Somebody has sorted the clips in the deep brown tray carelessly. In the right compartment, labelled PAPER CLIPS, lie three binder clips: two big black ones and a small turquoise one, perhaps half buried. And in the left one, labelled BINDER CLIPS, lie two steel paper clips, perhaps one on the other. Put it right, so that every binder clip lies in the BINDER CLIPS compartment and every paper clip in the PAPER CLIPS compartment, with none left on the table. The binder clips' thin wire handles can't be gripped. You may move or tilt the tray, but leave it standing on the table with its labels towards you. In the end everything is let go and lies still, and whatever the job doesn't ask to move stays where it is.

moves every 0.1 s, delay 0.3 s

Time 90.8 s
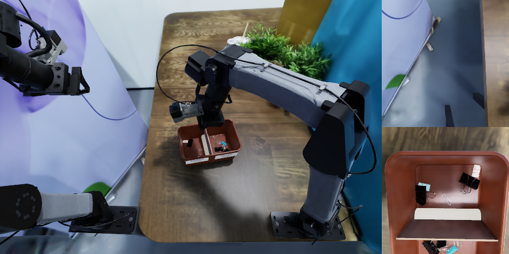C556 R503627333476597491481504598000 L416588341503588547600498498090

R491545485491499497500
R500550488492500496500
R508549487491501495500
R506549489492501496500
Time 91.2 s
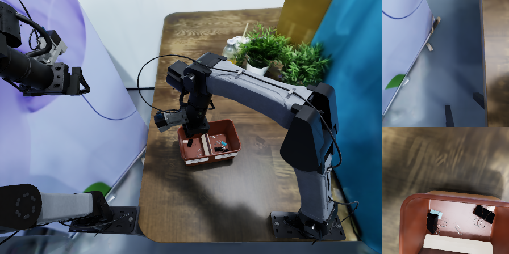C556 R493633329477596484474510596000 L416588341503588547600498498090

R504549492494501497500
R504543492494501497500
R504539491494501497500
R503535492495501498500
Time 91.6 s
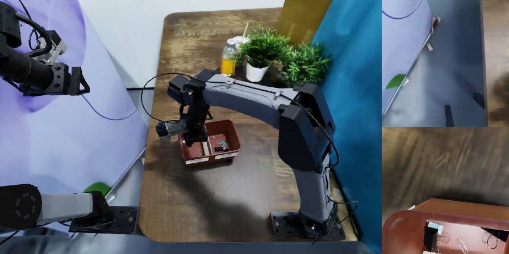C556 R493644327478596482474513596000 L416588341503588547600498498090

R503534492495501498500
R504533491494501497500
R505529491494501497500
R504526492495501498500
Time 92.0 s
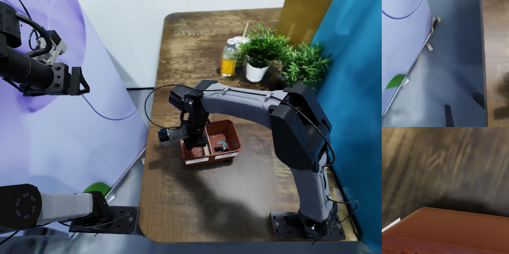C556 R493652328478596482474512596000 L416588341503588547600498498090

R503525493495501498500
R502525494495501498500
R502525493495501498500
R502520493496501499500
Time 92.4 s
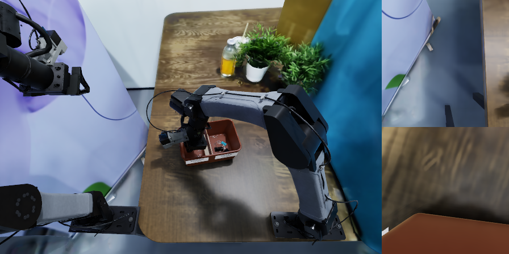C556 R493656328478596482474512596000 L416588341503588547600498498090

R503516492496501499500
R504514492495501498500
R504513492495501498500
R503513492495501498525
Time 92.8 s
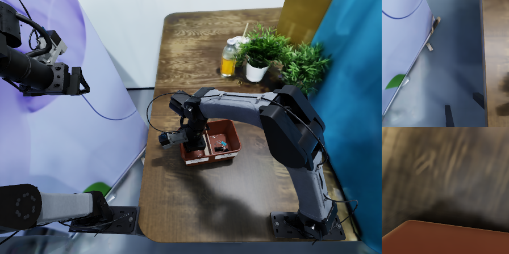C556 R492659328478596482474512596000 L416588341503588547600498498090

R503513492495501498525
R503513492495501498513
R504512493496501498500
R504510494497501499500
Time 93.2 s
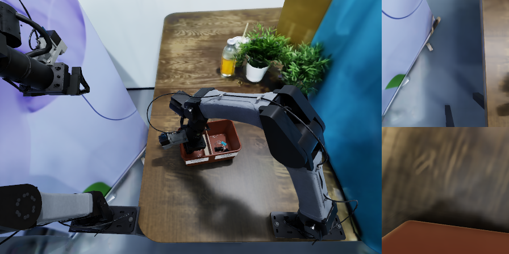C556 R492659328478596482474512596018 L416588341503588547600498498090

R502505497
hold
hold
hold
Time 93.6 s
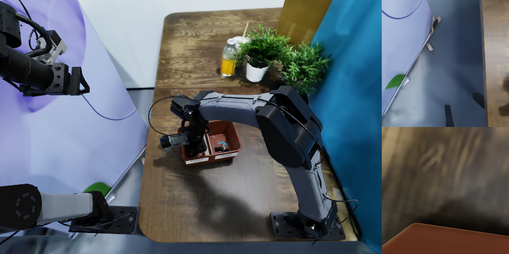C556 R493662326479595479475516595025 L416588341503588547600498498090

hold
hold
hold
R497493503501500501500
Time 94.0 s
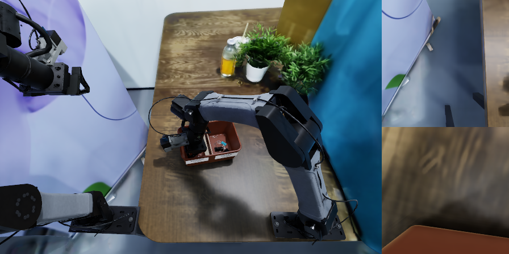C556 R493662326479595479475516596025 L416588341503588547600498498090

R494486506503500503500
R491472509504500504500
R488458512506500506500
R485453514507500507500
R491446514507501507500
R498438513506502506500
R501431514506503506500
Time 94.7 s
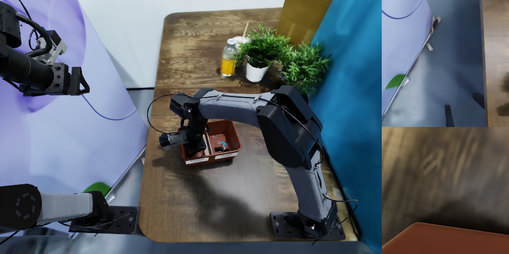C556 R492659327478595479475515596025 L416588341503588547600498498090

R499439516507503507500
R510447519507508506506 L507505503499503500500
R522454519505511503506 L514510506498507500500
R531454521503514501500 L520515509497509500500
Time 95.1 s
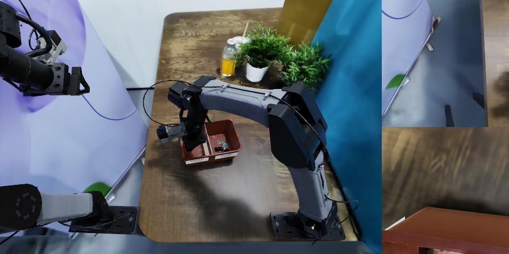C556 R492647328478595479476515596025 L416588341503588547600498498090

R523459519504512502500 L518515508497508500500
R522460522507513503505 L523520510496511501495
R526461522508515503505 L530524513497514501495
R529461523508516502500 L532526513496516501500
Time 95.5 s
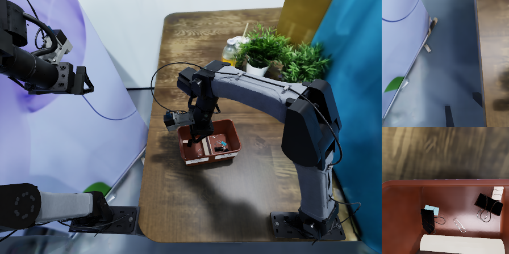C556 R500639332477595480487517598030 L419589343505589546600498494090

R534462523507517501506 L534528510496517502494
R536466520507517500506 L537527510497518502495
R533468519507516500500 L536526507497517502500
R535467517507516501505 L536527505496517502494
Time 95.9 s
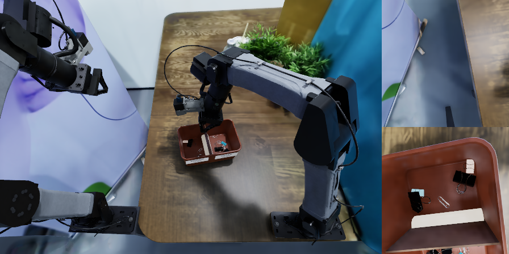C556 R507632339473595487501514599036 L427594348510589544598498481084

R537468514507517500505 L538529503496518502495
R536470512506516500500 L538528502497517502500
R537470510506516499506 L539529499497517502494
R538471509506517499506 L540529497497518502495
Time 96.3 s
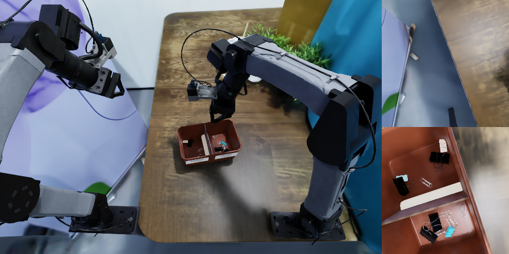C556 R516626345470595494518512598043 L438599352516590541594499465077

R537472508506516499500 L538529495496517502500
R538472506506517499505 L538530493496517502494
R539472505506517499505 L540530491497518502495
R538474503505517499500 L539529489497518502495
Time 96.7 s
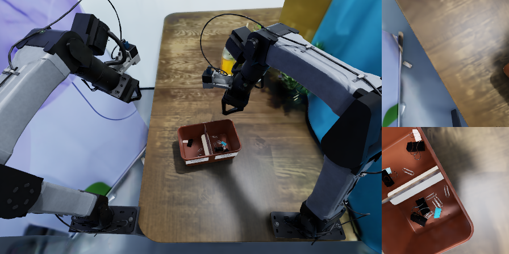C556 R526620349470595502534509594049 L450606353522590537586500450071

R539474502506517499505 L538530486497518503494
R539474500506517499505 L538531484497518503494
R538474499505516499500 L538531482497517503500
R538474498505517499506 L537531480497517503494
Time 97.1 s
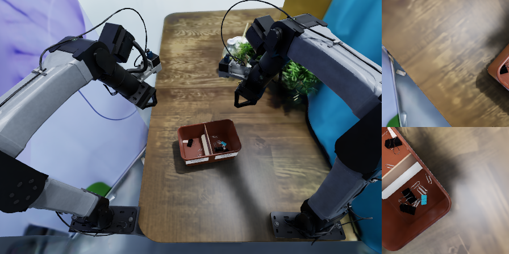C556 R537615352470595510550507587054 L462612353527591532577500436063

R537475497506517499506 L536531478498517503495
R537475496506517499500 L534531477498517503500
R537475494506517498505 L533532474498518503494
R537476493505517498505 L532532472497518503495
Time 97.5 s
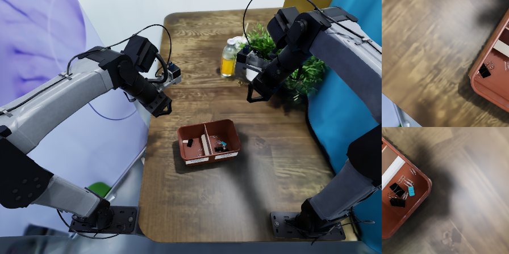C556 R547610353471594517563506577062 L475619349531591527565501424056

R536477491505517498500 L531532471497518503500
R538477490505518498505 L531532469498518503494
R539476487506518498505 L530532468498518503495
R535478487505517498500 L525529469498516503500
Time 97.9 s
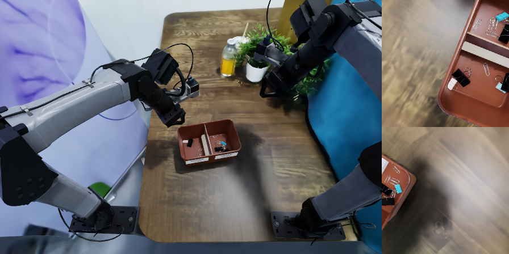C556 R557605353474593524576504565067 L486626343534592521551501414050

R537478485505519498506 L519523476499513502495
R540477483505521498506 L515518482500510501495
R532481485505516498500 L510515487500508501500
R532480482505517498505 L504514488499506502500
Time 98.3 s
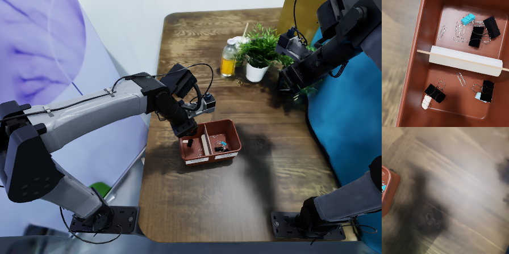C556 R568600351478592532586502551073 L497632336536592516537502407043

R534480479505519498505 L501513490498504502500
R529483482504516498500 L501513490498504502500
R527482481505516498505 L501512490498503502500
R525484480504515498505 L501512491498503502500
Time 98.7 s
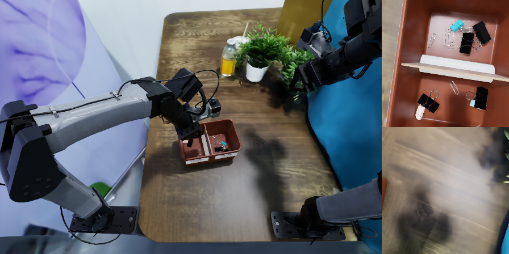C556 R577596348484591538594502535080 L500633335538591515532503405040

R526485479504516498500 L500510493498503502500
R519487484504512497500 L500506496
R516488485503510497505 L500502498
R515490485502510497505
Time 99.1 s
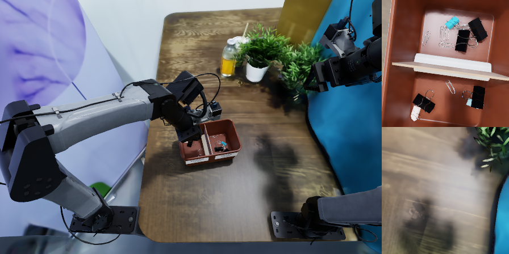C556 R585592344489590543598502520085 L500635333537592514531502405040

R516489485503510497500
R514489485503509497500
R513489485503508497500
R512490486502507497500
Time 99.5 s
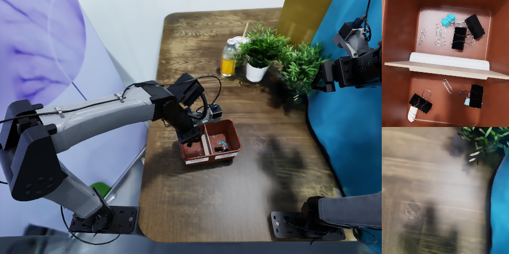C556 R589591342493589545599503511089 L500636333536592512529501404040

R512491487502508497500
R512491487502508497500
R511491488502507497500
R509492489502505497500
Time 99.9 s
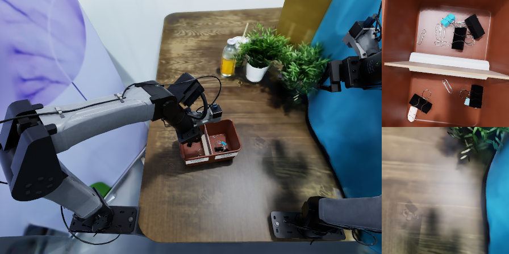C556 R591589340495588547600503505089 L500636333536592512529501404040

R506492490502504497500
R505493491502503497500
R505493491501503497500
R505493491501503496500
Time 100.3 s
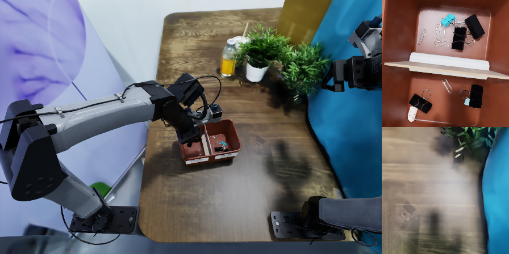C556 R593589339497588547600503501089 L500636333536592512529501404040

R505493493501502497500
R504494496502502497500
R502496498
R501498500
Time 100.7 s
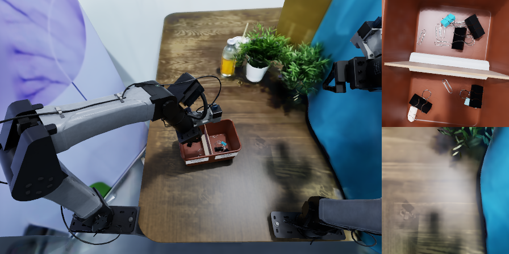C556 R593588337498588548600502500090 L500636333536592512529501404040

hold
hold
R499500502
R499500502
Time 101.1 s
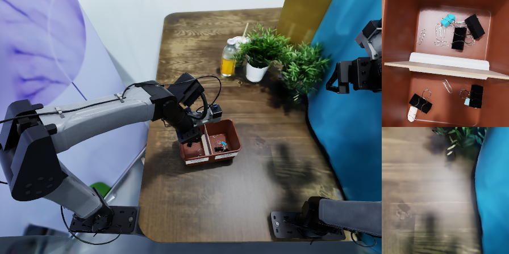C556 R594587336501587549600500498090 L500636333536592512529501404040

hold
hold
hold
L504510500499500503495
L507520499498501506495
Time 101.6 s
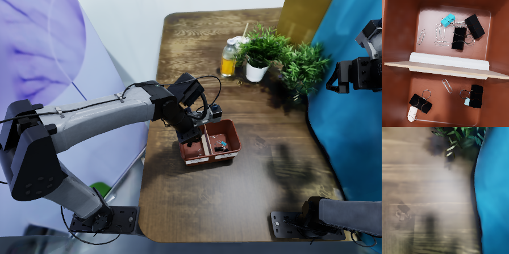C556 R595587336501587549600500498090 L500636333536592512529501404040

L507532499497501509494
L506535502498500509494
L504524506500498507500
L504524509502498505500
L505525510503498503500
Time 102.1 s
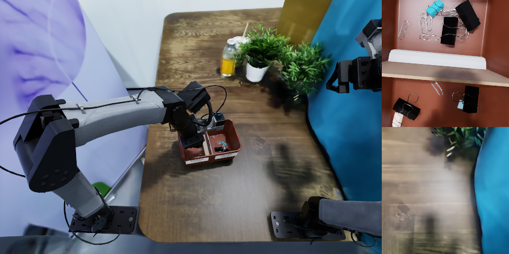C556 R595587336501587549600500498090 L501645330529596505526497404032

L503524509502498503500
L498525505502497503500
L497523505502497502500
L496520504502497502500
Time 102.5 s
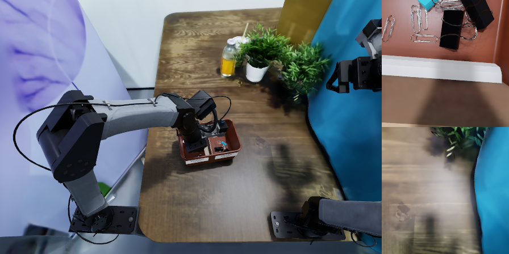C556 R595587336501587549600500498090 L503655331524597504526497403030

L496518503502498502500
L496515503502498501500
L496511503
L496509503
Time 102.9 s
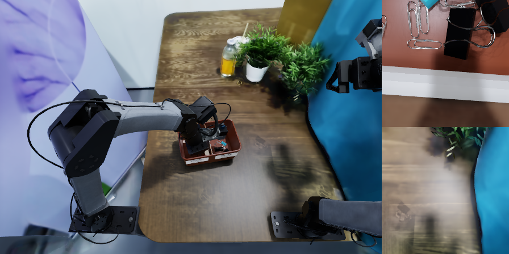C556 R595587336501587549600500498090 L503661332524597504526498404030

L497508504
L497506504502498501500
L498504504502498500500
L497504503
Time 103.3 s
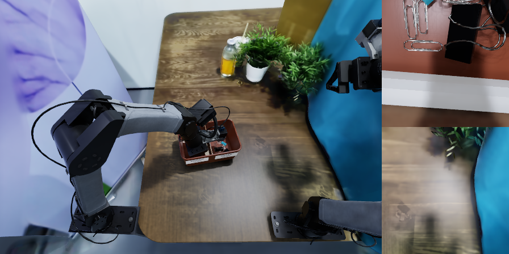C556 R595587336501587549600500498090 L503664332524597505526498404030

L496504503
L495504502
L496504502
L495504502
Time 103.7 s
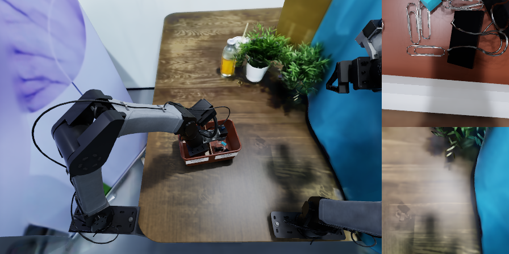C556 R595587336501587549600500498090 L504664332525597506526499404030

L495504502
L495504502501498502495
L495504502501498502495
L495504501501498502494
L496504500500498501494
L495504500500499502494
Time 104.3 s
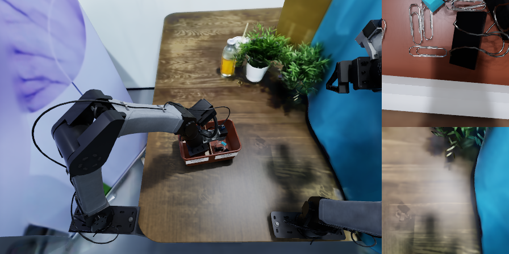C556 R595587336501587549600500498090 L504664333525597507527500404027

L495504499500499502494
L495504499500499502494
L495504499499500502494
L496504499499500502494
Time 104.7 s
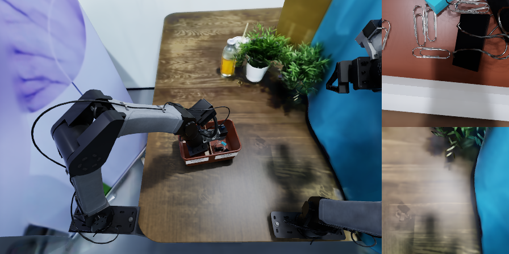C556 R595587336501587549600500498090 L504664333526596508528500404019

L496503499499500502495
L496503499499500502495
L496503499499500502495
L496503499499500502495
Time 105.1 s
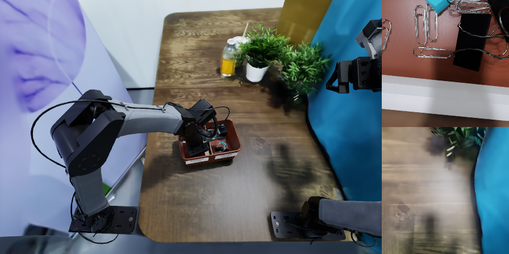C556 R595587336501587549600500498090 L504664333526596508528500404010

L497503499500500502495
L498503499500500501507
L499499499
L499496500
L500496500
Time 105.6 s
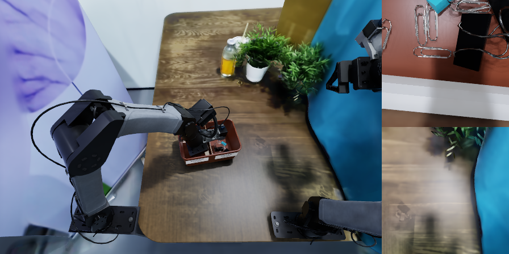C556 R595587336501587549600500498090 L504664333526596508528500404009

L500496500
L500496501
L500496501
L500496501
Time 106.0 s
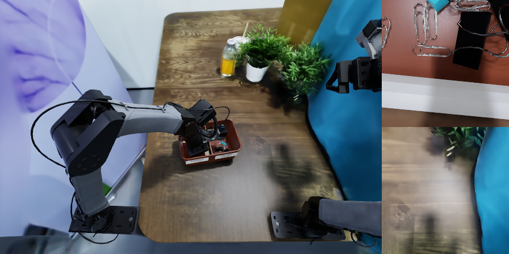C556 R595587336501587549600500498090 L504664333525596508528500404009

L501496501
L501496501
L501496502
L502496502
L502496502
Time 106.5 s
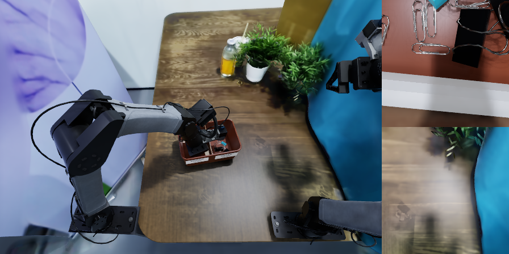C556 R595587336501587549600500498090 L503664333525597507528500404009

L503496502
L503496502
L503496502
L503487503501500499508
